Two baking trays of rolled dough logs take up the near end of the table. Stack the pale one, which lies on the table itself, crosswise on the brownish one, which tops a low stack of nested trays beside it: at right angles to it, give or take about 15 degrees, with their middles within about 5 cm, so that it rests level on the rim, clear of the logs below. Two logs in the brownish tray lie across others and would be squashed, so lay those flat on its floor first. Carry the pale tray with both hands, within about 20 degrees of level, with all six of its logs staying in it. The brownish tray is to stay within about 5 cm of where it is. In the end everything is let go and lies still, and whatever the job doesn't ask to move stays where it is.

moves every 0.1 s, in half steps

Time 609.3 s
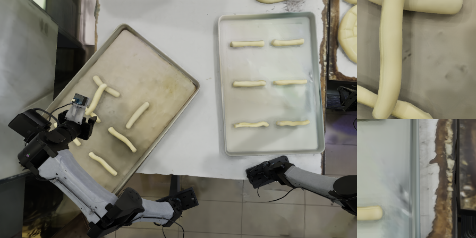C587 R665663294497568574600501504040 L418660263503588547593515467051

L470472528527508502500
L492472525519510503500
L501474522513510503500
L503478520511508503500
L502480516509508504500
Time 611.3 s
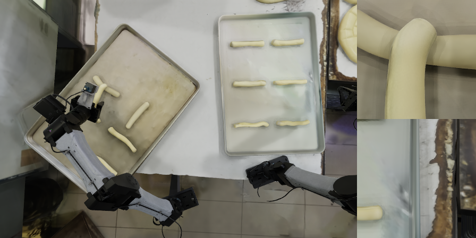C587 R665663294497568574600501504040 L417679280507583555591517463051

L487506514501492506500
L489502505499494504500
L492502500497494503500
L494502499497494503500
L494502499497494503500
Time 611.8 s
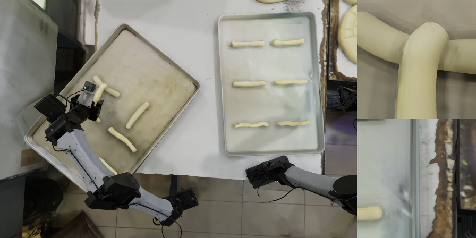C587 R665663294497568574600501504040 L416679281505583556591519464051

L496502501
hold
L498500500500498500465
L500500500500500500465
L500500500500500500480
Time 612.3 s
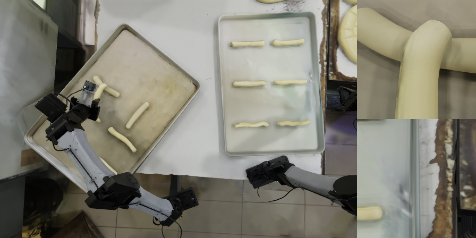C587 R665663294497568574600501504040 L415680282503583555592519466022

L500500500500500500494
L500500500500500500494
L500500500500500500494
L500478500500500500505
L500456500
L502440500
L505436497
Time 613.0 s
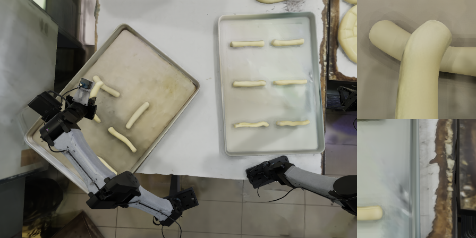C587 R665663294497568574600501504040 L414674283502582557592521466021

L510464491
L512492489494500493500
L513512486492500492500
L510514491494500493500
L505506495
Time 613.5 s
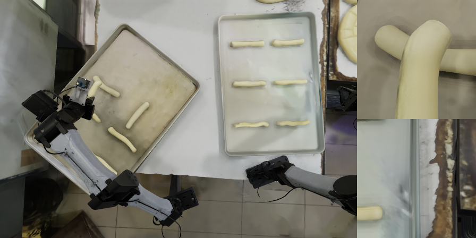C587 R665663294497568574600501504040 L415669282502583556592520466021

L503502497
hold
hold
hold
hold
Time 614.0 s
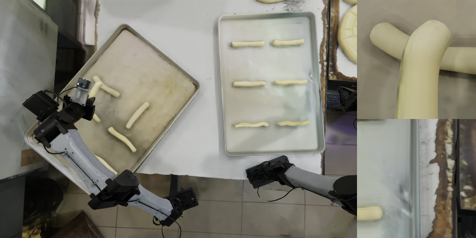C587 R665663294497568574600501504040 L415670281503584555592519466021

hold
L500496502
hold
L524498504502504500500
L548498509
L592496514502510500500
L623466523507514504500
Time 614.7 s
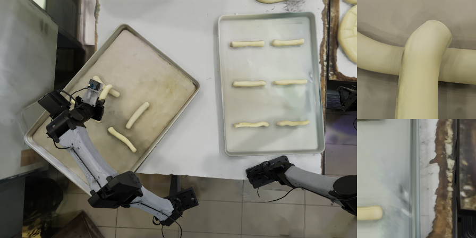C587 R665663294497568573600501504040 L425679281510586549592511462021

L638438534515516511500
L641432535518514514500
L616456529515510513500
L592484523513506511500
L545520516511500510500
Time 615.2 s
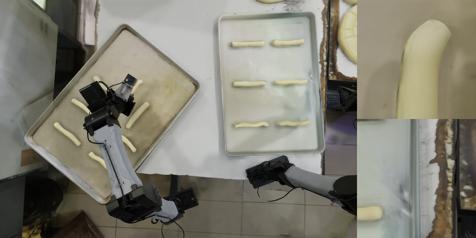C587 R665663294497568573600501504040 L455676286516585551586514451021

L513544509508496508500
L487538507511494510500
L482526511511494512500
L484506512511496510500
L486496510508498508500
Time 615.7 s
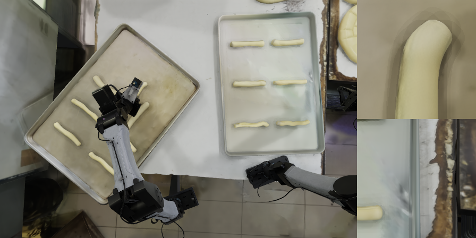C587 R665663294497568573600501504040 L456684287513584552587516452021

L489492505506498507500
L492494500503498505500
L492496500503498505500
L493496498
L495496497503498503518
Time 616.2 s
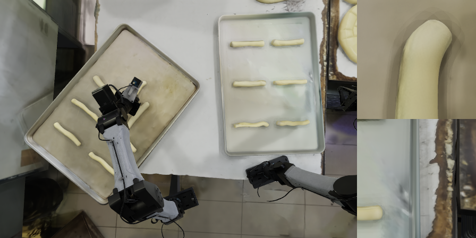C587 R665663294497568573600501504040 L455685287512583554586518453024

L495494497501498504518
L497492497500498502512
L500494492
L501494494
L501494496
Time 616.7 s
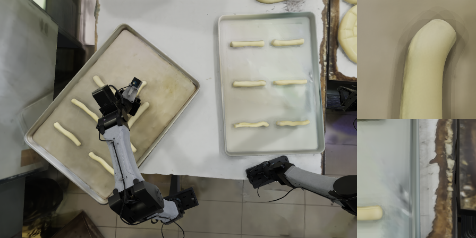C587 R665663294497568573600501504040 L455685287511583554586519454038

L501496498
L501496498
L502496500
hold
hold
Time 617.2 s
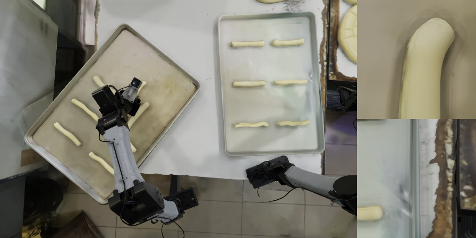C587 R665663294497568573600501504040 L455684287510584554587519454038

L500474500
L500450500
L499408502504496499500
L498372507510492498500
L523374503511486493500
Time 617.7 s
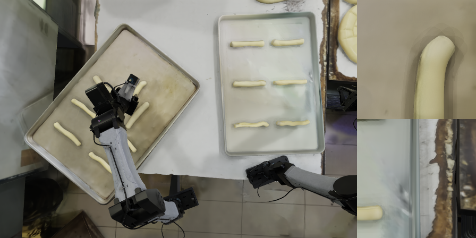C587 R665663294497568573600501504040 L455674287510583555587519455038

L547394497510480489500
L595442493506478484500
L633478498504478484500
L657508503504478484500
L654510514511474487500
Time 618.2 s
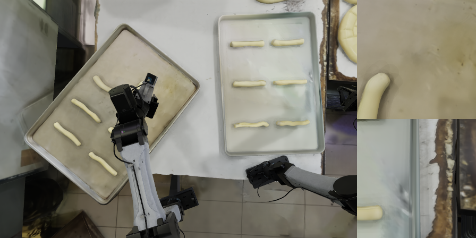C587 R665663294497568573600501504040 L478661284510580559593514466038

L641504519516468488500
L634496525520464489500
L632490527522464488500
L632490527522462488500
L634492525520462489500
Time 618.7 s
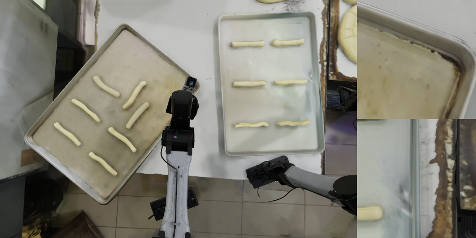C587 R665663294497568573600501504040 L511663283507576564597509478038

L633494523520462489500
L635496520519460487500
L633506521518460487500
L627514524516460488500
L624514527516462490500
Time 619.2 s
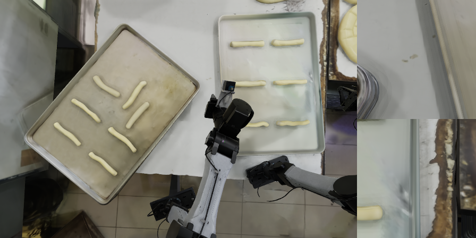C587 R665663294497568573600501504040 L543663283502571570600504493038

L593506527514466490500
L566504525513470493500
L526506520510476498500
L502512518504482501500
L494516516503488503500
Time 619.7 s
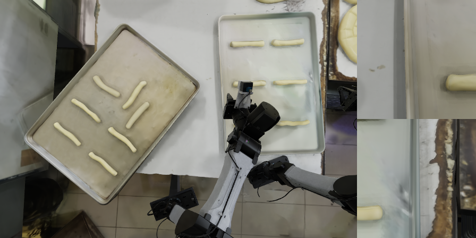C587 R665663294497568573600501504040 L555661284498567574600499504038

L498518515501492506500
L499518515501494506500
L499518515501496506500
L499516513
L502506510
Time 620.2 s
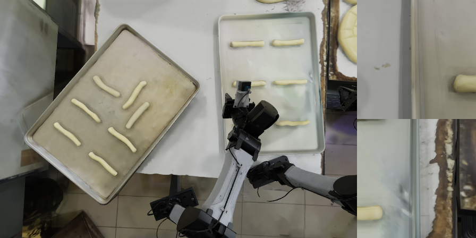C587 R665663294497568573600501504040 L554664285494567574600501507038

L504496507
L503492505
L501494504
hold
hold
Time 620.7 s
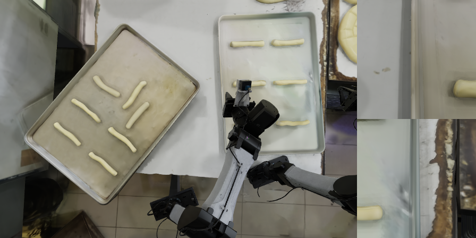C587 R665663294497568573600501504040 L554664286494566575600501507038

hold
hold
R500520508 L500520508
R500540516 L498540517
R499580529 L497582532
R502610541 L491620539
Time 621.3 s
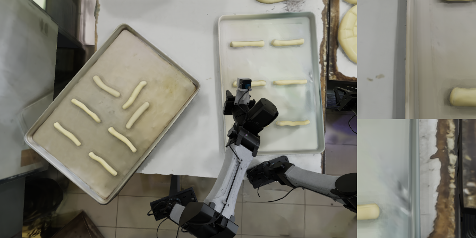C587 R664671295496568573600502504040 L555668289494564576600500508038

R502624557 L484644551
R507618568503502495500 L485646557
R513584577508504492500 L493610564
R515556579510504491500 L499576564
R517530568510504491500 L507536560505504495500
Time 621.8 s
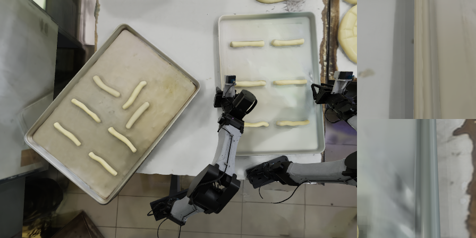C587 R662694305493571570600505505040 L552694299491568573600503509038

R519514561510504491500 L507514554506504492500
R522496546510504491500 L504506532503504495500
R518490533508504492500 L499510515
R514490521505504495500 L499514502
R511494518503504497500 L498514500
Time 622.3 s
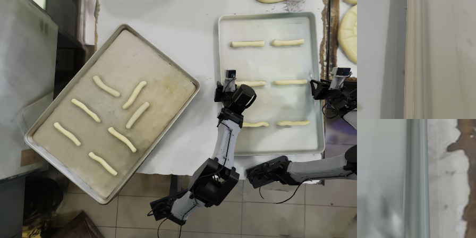C587 R663696309495569572600502504040 L553694304493565575600501508038

R508494517 L498514500
R508494517 L498514500
R506494515 L498514500
R504498509 L498510500
R503500503502500500460 L500504500500500500462
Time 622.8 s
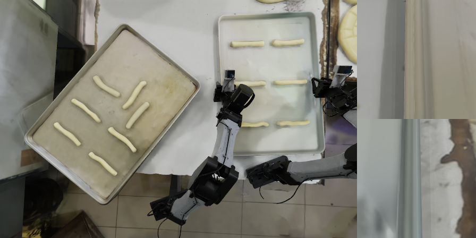C587 R664695311497568573600501503040 L552696304494567574600501507038

R502502500500500500460 L500500500500500500462
R500500498500500500483 L500498500500500500483
R504500499500500498489 L496498499501500504489
R504500499499500496489 L496498499501500504489
R504500499500500498489 L496498499501500504489
R504500499 L496498499
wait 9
R500490500 L498488499
R500478500 L498478499
R500456502 L496456501
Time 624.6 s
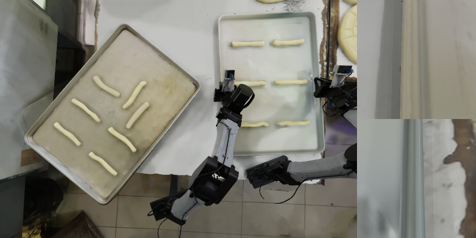C587 R664695312496568573600503503012 L553696305495567575600499507013

R499436504 L497434503
R499404513 L496404509
R501374520507500494490 L496372517
R501342531512498491490 L496342526
R505316544519498485490 L498320535508500498490
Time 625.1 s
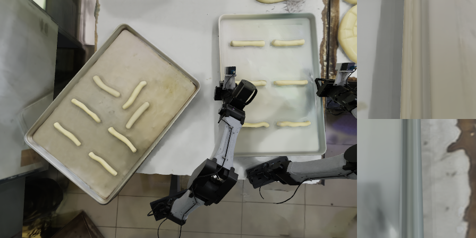C587 R663693310492576565600509501011 L552693305493571570600502507013

R506306550525496484490 L501316537514500497490
R508300556531496482490 L502316541519500495490
R512306557536496479490 L506336540525498492490
R513312554539496476490 L508350539527498491490
R516330548539496476490 L511372536526498489490
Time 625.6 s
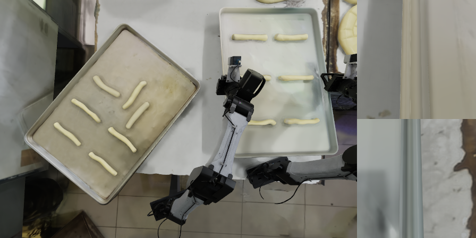C587 R661683313489580559599513500011 L550678307491575566600506506013

R519342545541496473490 L512386534528498489490
R519348545541496473490 L512394534528498489490
R517350545543496473490 L512396534530498488490
R518348549543496473490 L513394536530498488490
R519346551545496473490 L513394538530498488490
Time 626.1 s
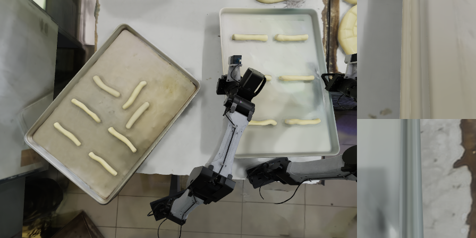C587 R661682312489580559599513500011 L551677307492576565600506506013

R518350549545496474490 L513396536530498488490
R517366543541496475490 L510408531526498489490
R515394537535494477490 L507430521520496491490
R512430530526494481490 L502450510515496494490
R508460523519494485490 L498468500508496498490
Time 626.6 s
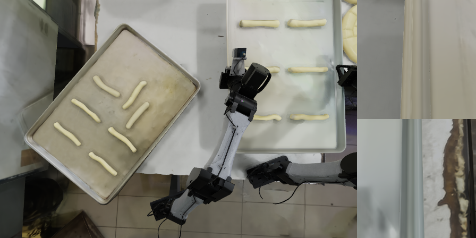C587 R663666316495572569600506500011 L552667312495568573600501506013

R506478517512494489490 L493478496
R505484513510496491490 L492482494
R505486511508496492490 L494484493
R506488509508498492490 L494486493
R510490506506498492490 L497492495
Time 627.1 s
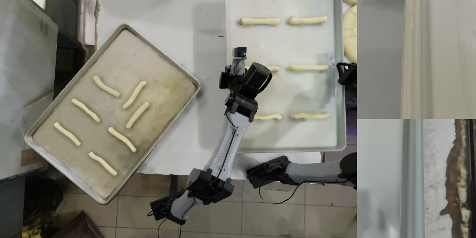C587 R662665318494570571600506503011 L551665312493567574600501508013

R511492503504500493490 L501496496
R513494503504500493490 L501500498
R513496503504500493490 L501502498
R513496503504500493490
R512496505504500493490
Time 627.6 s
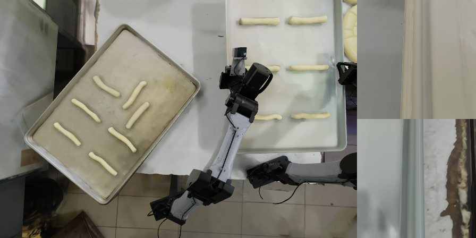C587 R662665318494570571600505503011 L551665312493567574600501508013

R510496506504500493490
R508496506505500495490
R508496506503500495490
R508496506503500495490
R508496506503500495490
R508496506503500495490
R508496506503500495490
R506496507503500495490
R506496507503500495490
R508496506503500495490
R494496508 L489500497
R477496508501498496490 L475500490498500499490
R450496508499494496490 L449502477496496499490
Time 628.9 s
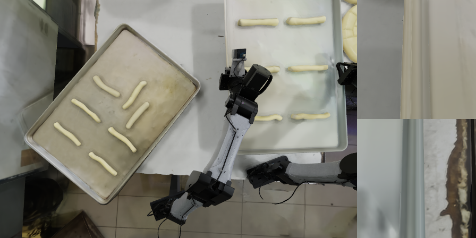C587 R662665318495570571600504504011 L551665311493568573600501509013

R426496510497492497490 L425502473494494499490
R392494512500490498490 L394504464496490499490
R373496511500488500490 L375506459498488499490
R356498511501488504490 L361510454500488498490
R353498514503488503490 L358508457501488498490
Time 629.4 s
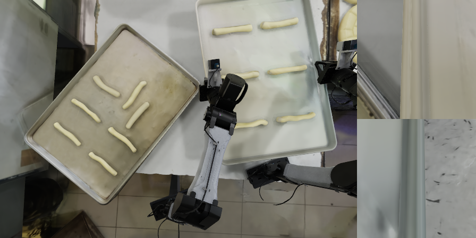C587 R636664319488573568599501516012 L527664299485571569598502520013

R353498515503488503490 L359510463504488499490
R355500513503490503490 L361512464504488499490
R357502513503492503490 L363514464504488499490
R354504511503492503490 L363516464504490499490
R356506509501492504490 L364516466504490499490
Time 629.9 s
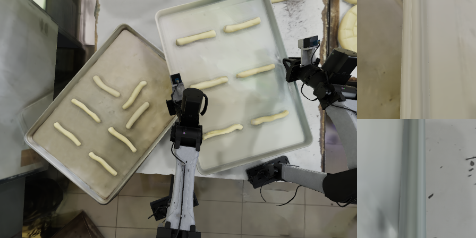C587 R603663321479572567595500530012 L497663287476570567595502532013

R355506507500494502490 L364518467504492499490
R358508502500496502490 L367518469504494499490
R360510499499498502490 L367520471503494497490
R358512500497498503490 L367520469504494499490
R354516503496498501490 L367522469504494499490
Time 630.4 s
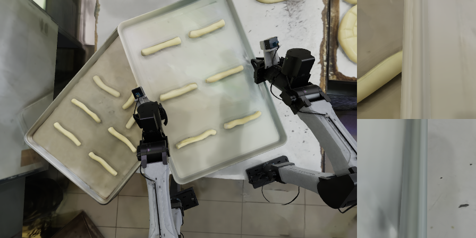C587 R571661319472570566592499540012 L469662275470571564591500542013

R350516508494496501490 L366522465504492499490
R346520511494496501490 L363522464504492501490
R346522509494494501490 L367522461504490501490
R347522505492496502490 L368522458504490501490
R348524500492496500490 L371522453504490501490
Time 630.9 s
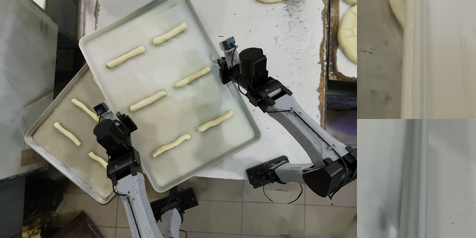C587 R541660318464569563586499550012 L444662264463571560585500552013

R347524497489494499490 L372522447504490499490
R346526493489494499490 L376524440504490499490
R347528490489494497490 L379524437504488499490
R350530483489494497490 L383524434502490500490
R354530476489494497490 L384524432502490500490
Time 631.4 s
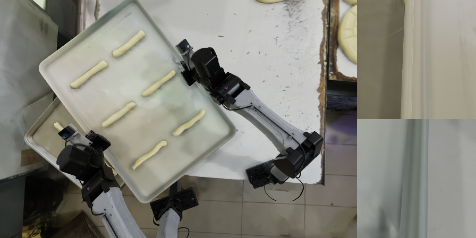C587 R502659315453568556575498566012 L417661244453570553574499567013

R363532470489498497490 L388524437502494500490
R373532468488502495490 L387524443502498500490
R394536472488506495490 L400530461504502499490
R414542476488508493490 L413538472503504497490
R449558484487512491490 L438554491503508497490
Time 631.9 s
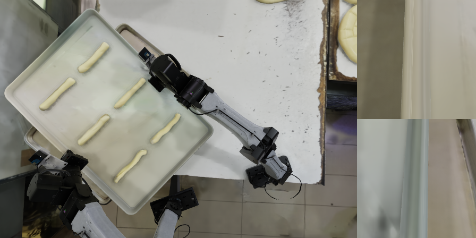C587 R473659308445567550567499575012 L398660227445569547565500576013

R473570492487516491490 L452566506503510497490
R498580499487518491490 L468576520503514497490
R507584502490520492490 L474582529503514497490
R510586506490518494490 L479586530506514499490
R510592506491518496490 L480590528506514501490
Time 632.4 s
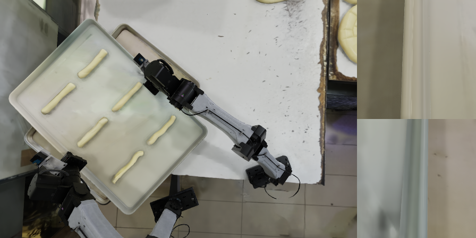C587 R470668307446570548566500575012 L395668225446572545565501576013

R512580505493518496490 L484586529508514500490
R512566507495518497490 L484574529511512501490
R510538508498516499490 L483552531513512503490
R509522510500516500490 L481534531516512504490
R512518507498516499490 L483532531515512502490
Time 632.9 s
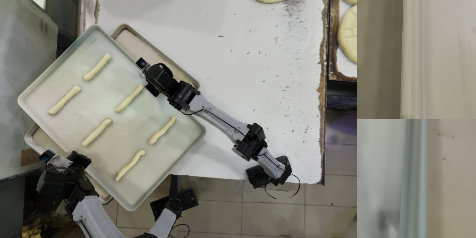C587 R469676307447570547567500575012 L395675225447573544565502576013

R514520507497516497490 L485534531513512501490
R516522504495516495528 L486536528512512499528
R517524504495516495528 L488538528512512499528
R518528500491516496522 L494542524511510493522
R526576481474512486500 L525582508502506473500
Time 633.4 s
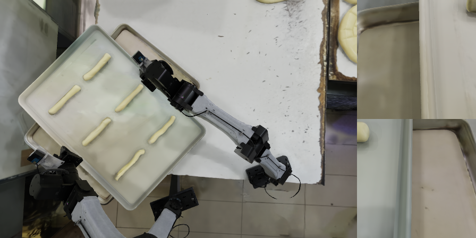C587 R467661311442557559569496572039 L387666228437558551567508574039

R528622472464510478500 L540604503495506462500
R527638469461506475500 L540598496493504463500
R540614455465506474500 L552558479494502468500
R550584444469504475500 L561516462496498474500
R570524425474502480500 L572464441496498483500
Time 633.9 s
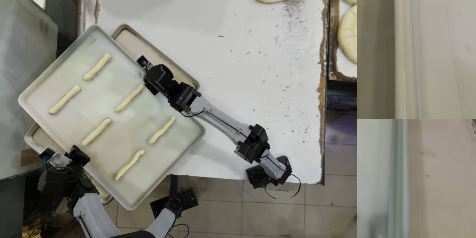C587 R471675308449567554572498570039 L393676227446567552570500572039

R582442416485500489500 L579414429498498490500
R574384426494500499500 L574410434499498494500
R561382440 L569432446496500493500
R542438461493502498500 L553484466493502487500
R534504471489502488500 L542518477490502484500
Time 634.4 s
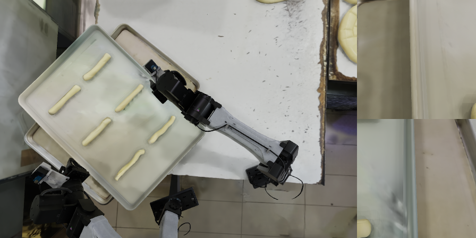C587 R479654299445563555571500570039 L401658218444564553568500573039

R530544478486502483500 L531526484490502486500
R530548478485502481500 L526520487491502490500
R528544481486502483500 L522514488494502491500
R526542481486502483500 L520512489494500491500
R524538482488500484500 L516508490495500495500
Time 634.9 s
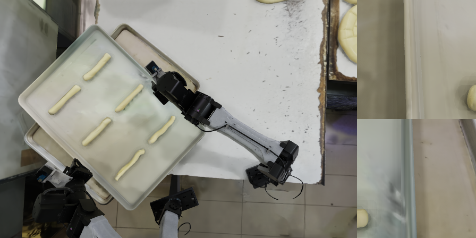C587 R481657297448567553572500570039 L403661217448568551569498572039

R519528485491500488500 L511502493
R514518488494500491500 L505498495
R507504494 L500494498
R501496498
R498492500
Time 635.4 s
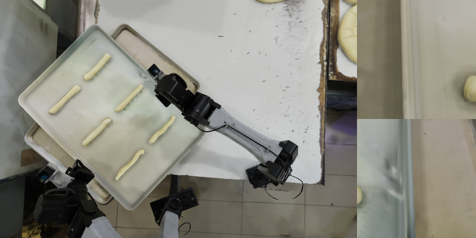C587 R483661296452572550572499570039 L404661216448569551569498572039

R499490502
R499490502
R497490503
R497490503
R497490503
R499490502
R499490502
R499490502
R499490502
R499490502
R499490502
R499492502
R499492502
R499492502
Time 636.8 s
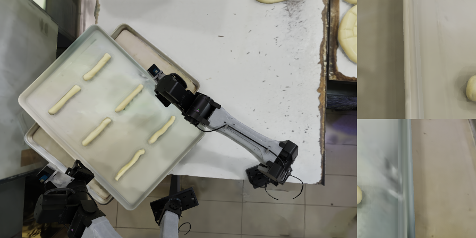C587 R483661296452572551572499570039 L404661216448569550569499573039

R499492502
R499492502
R498494500
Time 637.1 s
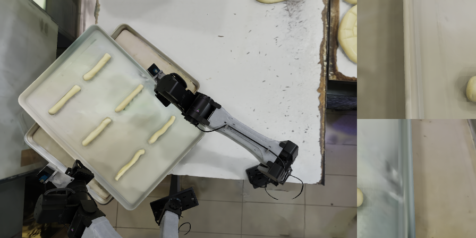C587 R483660296452571551572499570039 L404661216448569550569499573039

done
